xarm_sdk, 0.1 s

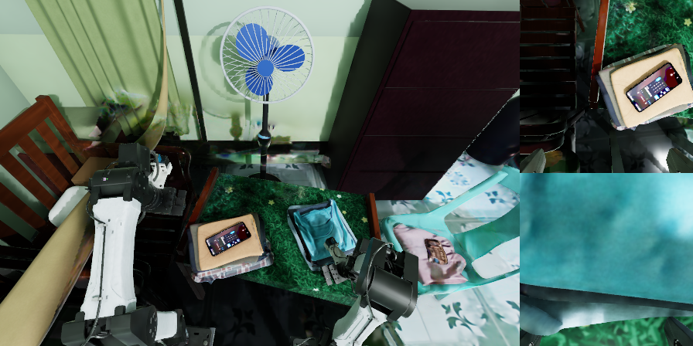R 285 -285 19, 37 19 -91, 46 -89 0, 95. L 277 270 379, 45 1 -89, 1 -100 -1, 95. Camera -94 -17 943, 68 4 -74, 9 -100 2
right.set_servo_cartesian([285.1, -284.8, 19.0, 179.8, -24.5, 27.6])
right.set_gripper_position(850)
left.set_servo_cartesian([276.8, 269.6, 379.5, -179.4, -26.6, 0.2])
left.set_gripper_position(850)

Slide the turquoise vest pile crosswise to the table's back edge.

right.set_servo_cartesian([312.0, -295.6, 22.7, 180.7, -27.5, 35.2])
